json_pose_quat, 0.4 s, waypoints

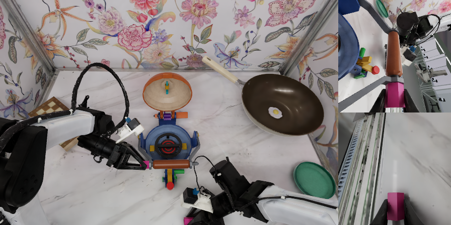R 93 -70 18, -27 73 -63, 93 3 -37, 22. L 224 78 126, -36 -91 -22, -52 0 85, 25. Camera 8 8 696, 58 -1 -81, 0 -100 1
{"right": {"position": [0.093, -0.070, 0.018], "rotation": [0.404, -0.680, -0.593, -0.153], "gripper": 0.022}, "left": {"position": [0.224, 0.078, 0.126], "rotation": [0.623, 0.706, -0.334, 0.040], "gripper": 0.025}}

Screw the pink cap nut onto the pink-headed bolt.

{"right": {"position": [0.098, -0.078, 0.048], "rotation": [0.340, -0.662, -0.631, -0.216], "gripper": 0.018}, "left": {"position": [0.224, 0.077, 0.126], "rotation": [0.624, 0.705, -0.335, 0.039], "gripper": 0.020}}
